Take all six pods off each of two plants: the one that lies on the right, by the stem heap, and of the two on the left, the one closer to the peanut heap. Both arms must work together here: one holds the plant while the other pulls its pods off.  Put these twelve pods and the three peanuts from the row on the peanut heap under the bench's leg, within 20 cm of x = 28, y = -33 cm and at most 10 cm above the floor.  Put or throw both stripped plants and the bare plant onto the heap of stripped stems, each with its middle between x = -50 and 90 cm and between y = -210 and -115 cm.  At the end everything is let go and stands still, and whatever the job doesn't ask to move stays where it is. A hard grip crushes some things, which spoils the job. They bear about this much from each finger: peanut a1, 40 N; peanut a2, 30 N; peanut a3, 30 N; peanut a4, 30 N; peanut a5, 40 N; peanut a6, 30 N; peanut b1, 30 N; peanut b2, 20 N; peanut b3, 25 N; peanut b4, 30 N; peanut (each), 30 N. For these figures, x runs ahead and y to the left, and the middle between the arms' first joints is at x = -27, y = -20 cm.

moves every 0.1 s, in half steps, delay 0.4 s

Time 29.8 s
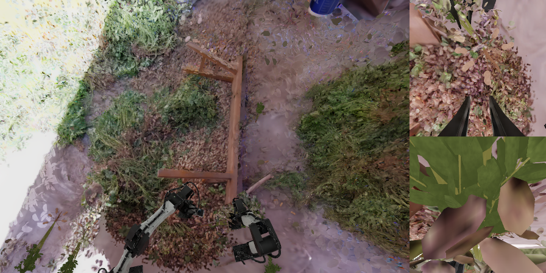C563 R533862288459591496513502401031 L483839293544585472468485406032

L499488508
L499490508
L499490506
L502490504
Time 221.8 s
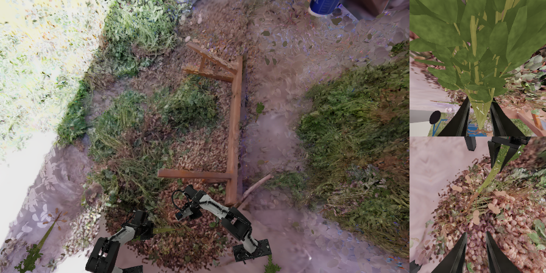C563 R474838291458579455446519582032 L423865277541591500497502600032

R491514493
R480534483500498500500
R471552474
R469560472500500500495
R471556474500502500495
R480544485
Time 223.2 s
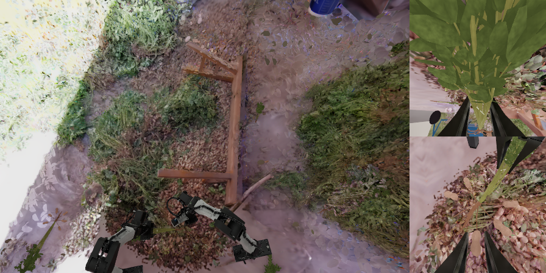C563 R467847285459579453444519580027 L423865277541591500497502600032

R504512498500502498494
R500508500500502500494
R498504502502500500494
R500502502502500500494
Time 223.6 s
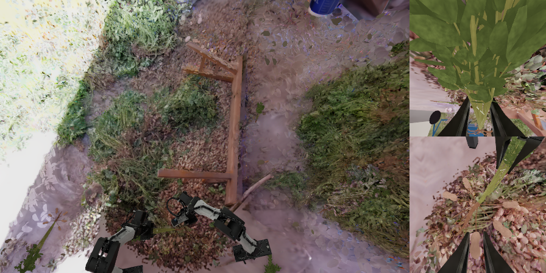C563 R467848285459579454444519581022 L423865277541591500497502600032

hold
hold
hold
hold
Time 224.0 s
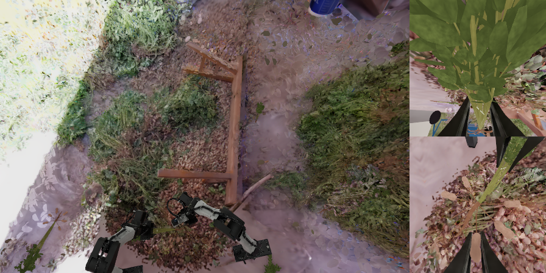C563 R467849284459579454445519581013 L423865277541591500497502600032

R505500505
R511498507
R517496512
R522494515
R527494513
R530492516
R530490518
R532488518
R530484516
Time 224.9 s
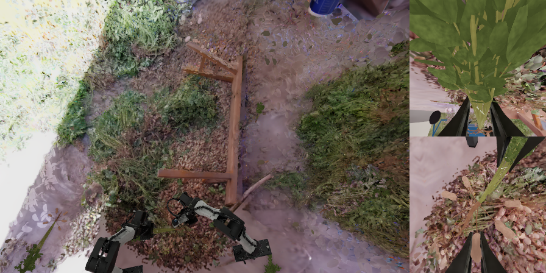C563 R467849284459578454444519581012 L423865277541591500497502600032

R525482511
R519480508
R515478508
R513478508
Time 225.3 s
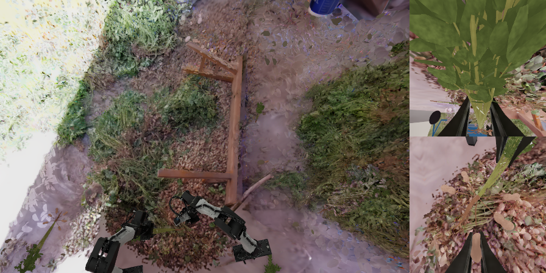C563 R470850286458578454445519581012 L423865277540591499497502600032

R513478508
R511478507
R511478507
R509478507
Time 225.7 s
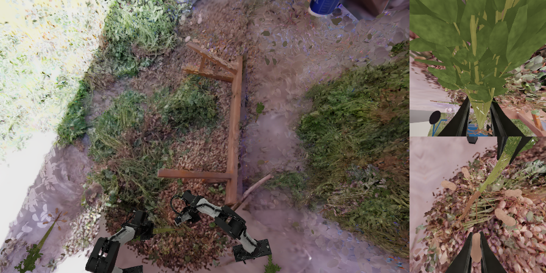C563 R471850287459578453445520581012 L423865277540591499497502600032

R503480504
R500484502
R500494500
hold
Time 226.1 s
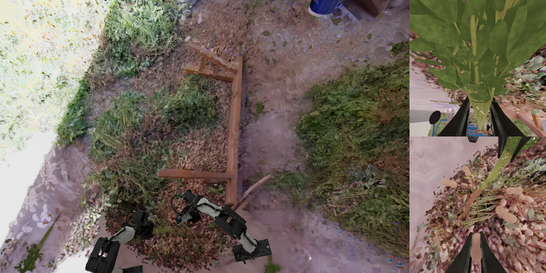C563 R472850287460579453445520581012 L423865277540591499497502600032

hold
hold
R501502508502508502500
R504504517503516504500
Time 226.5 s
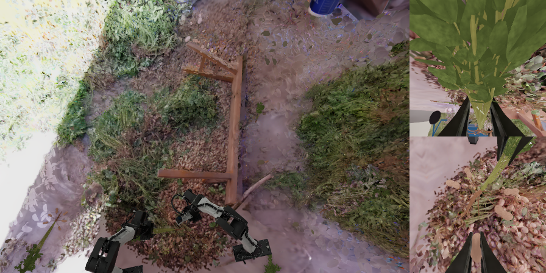C563 R473848288459579454444519581012 L423865277540591499497502600032

R506506533507530511500
R500504552510542515500
R492502566514550520500
R485500573515552524500
R483498574517554524500
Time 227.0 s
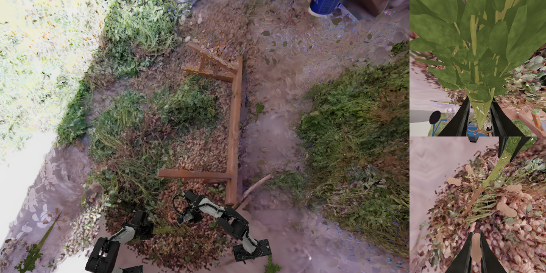C563 R474848287460579454445520581012 L423865277540591499497502600032

R481496576519556526500
R478492580519556526500
R478488584521558529500
R479484588521558529500
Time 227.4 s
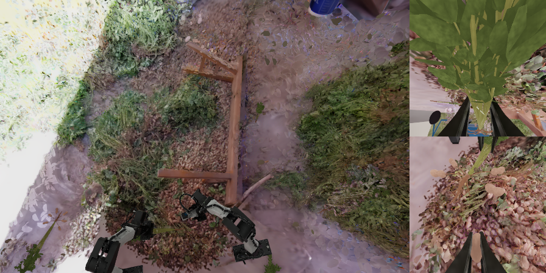C563 R480851292447578467465515593012 L423865277540591499497502600032

R481482588521558529500
R481478590523558529500
R483476593524560531500
R485474593524560531500
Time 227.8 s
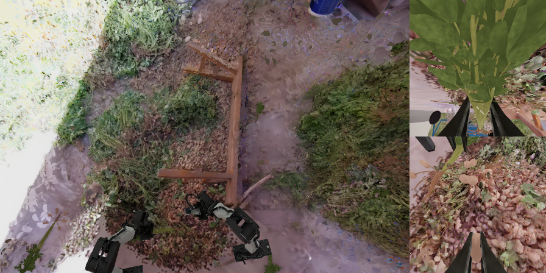C563 R482854299437576486489509599012 L423865277540591499497502600032

R489474593524560531500
R491478592522560531500
R497486588521562529500
R502494585519562528500
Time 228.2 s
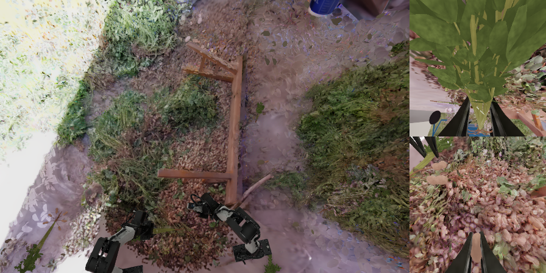C563 R483856305432573505511504599012 L423865277540591499497502600032

R504492583519562528500
R502488581521562529500
R504484581522562531500
R505484577522562531500
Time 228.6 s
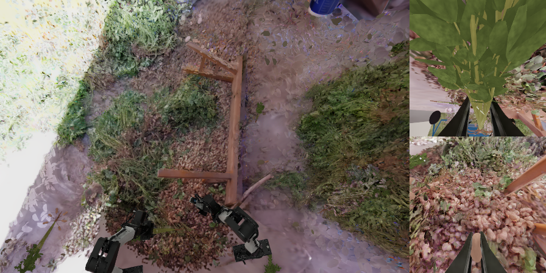C563 R484855316431565531539497592012 L423865277540591499497502600032

R507484573522560531500
R505480573522560531500
R503476577524558531500
R491482575522548531500
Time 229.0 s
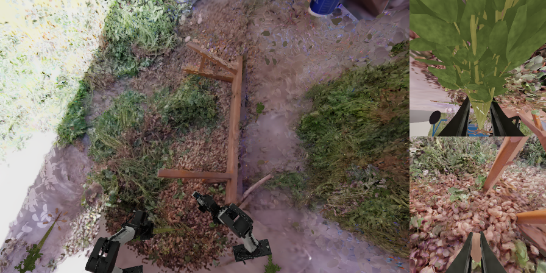C563 R486857324437559550560496580012 L423865277540591499497502600032

R485492571521538527500
R486494553517526522500
R485498542516518520500
R484498534514512518500
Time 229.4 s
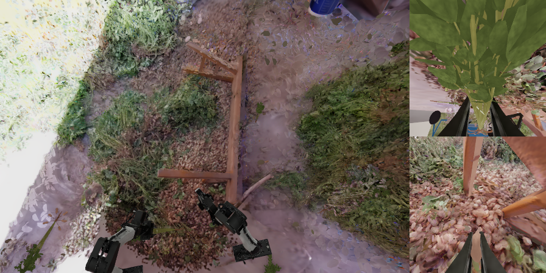C563 R489860332451552569580496560012 L423865277540591499497502600032

R482502534514510518500
R482500532512508516500
R482498530512508516500
R482496528512508516500
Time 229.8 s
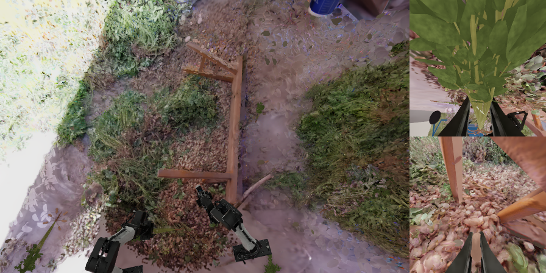C563 R488863338456548576586497552012 L423865277540591499497502600032

R484498528512508516500
R487500527510508515500
R489498525510508515500
R491492523510508515500
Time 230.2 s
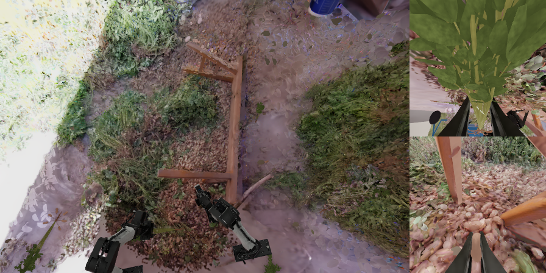C563 R487865340456548576586497552012 L423865277540591499497502600032

R493490521510508515500
R493488521510508515500
R494488519510508515500
R494488519510508513500
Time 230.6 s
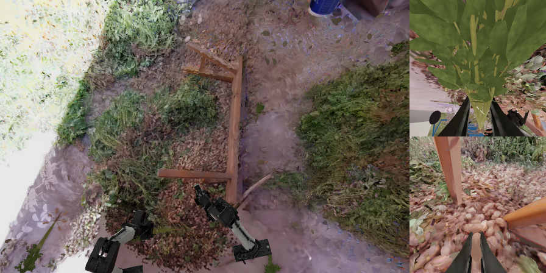C563 R485867341456547576586497551012 L423865277540591499497502600032

R494488519510508513500
R494486517510506513500
R496484514511504511500
R497484510509502509500
R497486508505502505500
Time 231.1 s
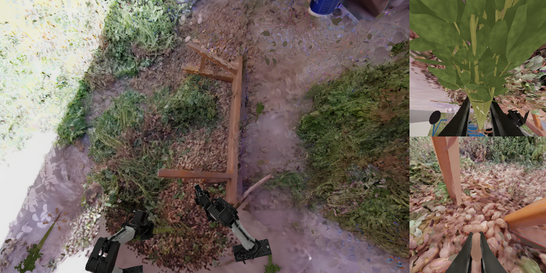C563 R485867342456547577586498551012 L423865277540591499497502600032

R495488505
R498494502
R498496500
hold
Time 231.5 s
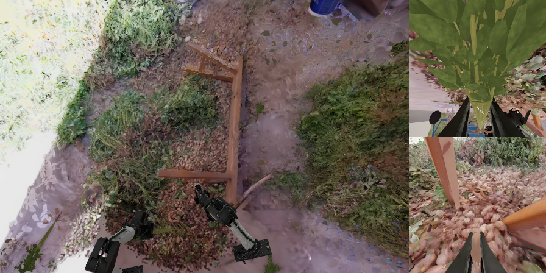C563 R485867343456542579587500549012 L423865277540591499497502600032

hold
R498496498500498500520
R498496498500498500520
R501488494500498500511
R503480488
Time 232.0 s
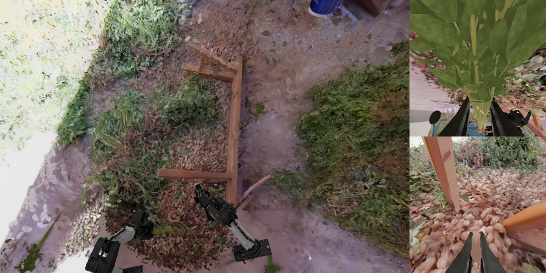C563 R485866344456541580588500548012 L423865277541591499497502600032

R511460475
R516440464
R510424453498502500500
R501428446492502497500
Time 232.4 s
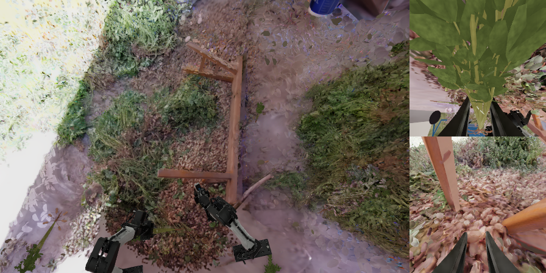C563 R485866344456541580588500548031 L423865277541591499497502600032

R486446430483504492500
R488468420475506487500
R492486414470510482500
R501498409466512478500
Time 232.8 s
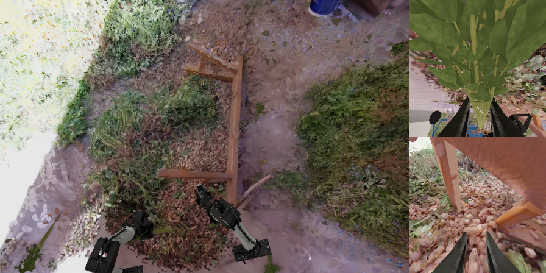C563 R487857340456540580588501548031 L423865277541591500497502600032

R505504410465512476500
R502500414465514476500
R498492417466514478500
R498488417468514478500
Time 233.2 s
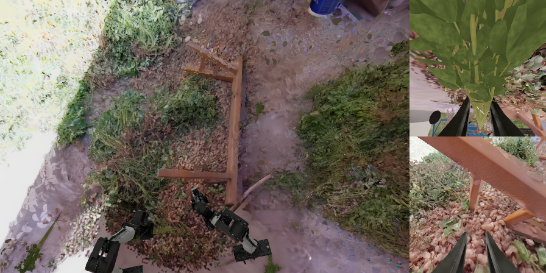C563 R481846331455543578588504548031 L423865277541591500497502600032

R504492414469514476500
R507494412469516476500
R509494410469516474500
R511492411469516474500
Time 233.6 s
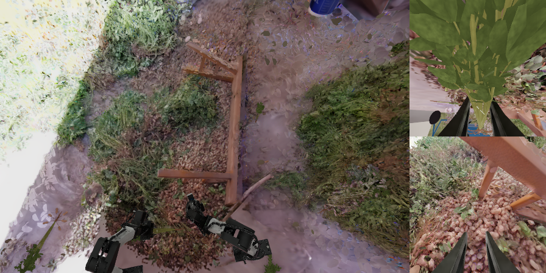C563 R476843316461558571589506545031 L423865277541591500497502600032

R513492411469516474500
R515494411469514474500
R517504407469514472500
R518516403465512470500
